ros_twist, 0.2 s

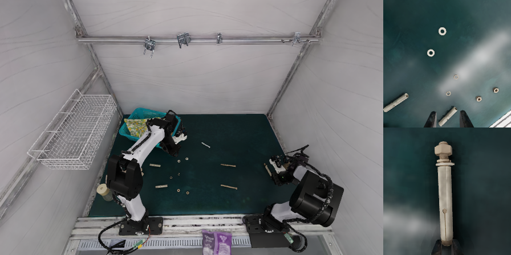R 227 -414 15, 34 7 -94, 18 -98 -1, 10. L 309 146 153, 2 -21 -98, -66 -73 15, 23. Camera -126 68 882, 65 -2 -76, -2 -100 1

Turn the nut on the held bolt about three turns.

right_twist: {linear: {x: -0.002, y: 0.001, z: -0.001}, angular: {x: 0.01, y: 0.01, z: 0.00}}
right_gripper: {position: 0.023}
left_twist: {linear: {x: 0.000, y: 0.000, z: 0.000}, angular: {x: 0.00, y: 0.00, z: 0.00}}
left_gripper: {position: 0.023}
